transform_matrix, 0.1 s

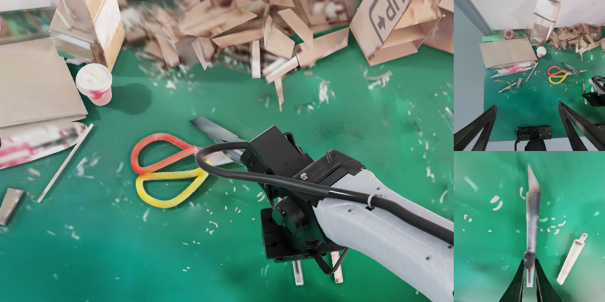R 212 -91 18, -1 1 -100, 5 -100 -1, 13. L 270 267 314, 49 -2 -87, -1 -100 1, 92. Camera 53 14 803, 36 -3 -93, -7 -100 0
right matrix: 0.999 0.050 -0.011 0.212 0.050 -0.999 0.010 -0.091 -0.010 -0.010 -1.000 0.018; gripper: 0.013
left matrix: 0.870 -0.007 0.492 0.270 0.001 -1.000 -0.016 0.267 0.492 0.014 -0.870 0.314; gripper: 0.092

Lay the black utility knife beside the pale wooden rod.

right matrix: 0.999 0.037 -0.009 0.213 0.037 -0.999 -0.006 -0.092 -0.010 0.005 -1.000 0.016; gripper: 0.000
left matrix: 0.870 -0.007 0.493 0.271 0.001 -1.000 -0.016 0.267 0.493 0.014 -0.870 0.314
